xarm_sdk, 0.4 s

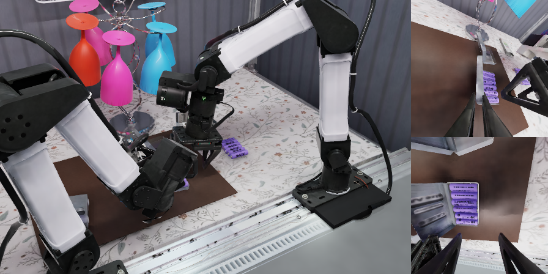R 183 -25 60, 5 16 -99, -15 -98 -17, 60. L 182 66 62, 84 -32 -44, -13 -91 40, 10. Camera -498 322 621, 74 -42 -54, -49 -87 0
right.set_servo_cartesian([182.5, -24.7, 59.6, -170.4, -1.7, -8.8])
right.set_gripper_position(559)
left.set_servo_cartesian([181.6, 66.2, 61.8, 137.8, -53.6, 27.8])
left.set_gripper_position(88)

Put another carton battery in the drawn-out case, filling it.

right.set_servo_cartesian([181.8, -27.7, 62.5, -170.9, -1.8, -8.9])
right.set_gripper_position(550)
left.set_servo_cartesian([181.6, 66.3, 61.7, 138.0, -53.6, 27.7])
left.set_gripper_position(45)
